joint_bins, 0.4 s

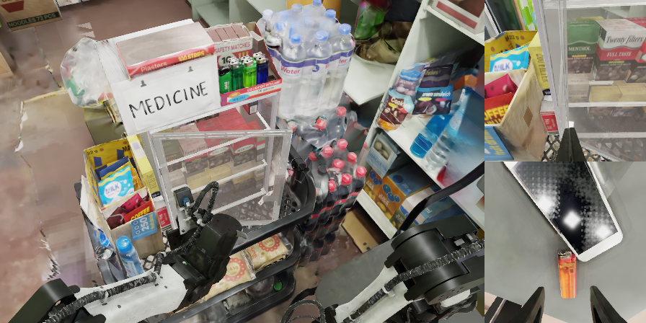R joints -89 106 34 -16 0 -39, 3 -459 -89, 0 -2 -100, -77 -64 1, 45. L joints -58 94 49 11 -62 -31, 325 -15 158, 95 13 -27, 13 -99 -2, 0. Camera -127 -4 855, 60 -20 -77, -30 -95 1

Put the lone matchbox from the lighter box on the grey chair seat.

153 62 138 73 107 128 123 128 128 128 128 128 128 0
